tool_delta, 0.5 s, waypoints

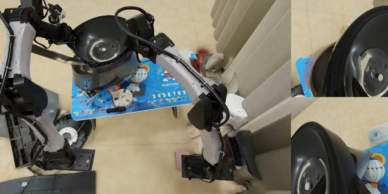R -50 559 557, -30 61 73, 85 52 -8, 41. L -306 565 572, 42 78 47, 90 -42 -11, 34. Camera 824, 1 89 46, 100 -1 0

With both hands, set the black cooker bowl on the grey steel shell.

R472508555488502498459 L490457538490493499466
